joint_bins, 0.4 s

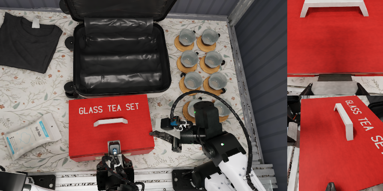R joints 19 44 28 -35 -52 -41, 142 -119 161, 12 88 -47, 99 -16 -5, 0. L joints -99 104 79 -80 -43 -109, 68 7 147, 70 7 -71, 8 -100 -1, 54. Camera 1 7 886, 35 -13 -93, -4 -99 12

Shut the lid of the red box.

130 126 118 138 130 130 0 128 128 128 128 128 128 35
